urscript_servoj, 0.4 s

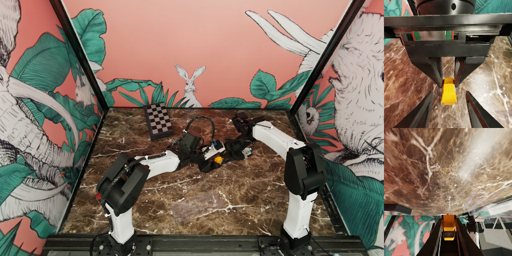R joints 21 113 90 -64 -32 96, 329 -85 106, -14 52 -84, -97 -25 1, 25. L joints -37 105 62 1 32 24, 321 -54 112, 19 -81 -56, -97 -24 2, 58. Camera -124 67 878, 64 -1 -77, 0 -100 2
servoj([0.3647, 1.9792, 1.5792, -1.1192, -0.5657, 1.6839]) # right
rq_move(186) # right
servoj([-0.6516, 1.8288, 1.0898, 0.0246, 0.5530, 0.4134]) # left
rq_move(98) # left

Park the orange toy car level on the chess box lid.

rq_move(198) # right
servoj([-0.6516, 1.8288, 1.0898, 0.0278, 0.5512, 0.4134]) # left
rq_move(137) # left
